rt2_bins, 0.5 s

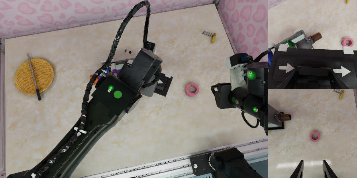R 250 -298 239, 52 0 -85, -10 -99 -6, 34. L 344 -74 224, 43 -36 -83, -55 -83 7, 54. Camera 156 3 767, 27 -6 -96, -21 -98 0

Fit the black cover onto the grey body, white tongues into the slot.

0 128 128 128 128 128 128 165 151 144 104 136 132 177 141
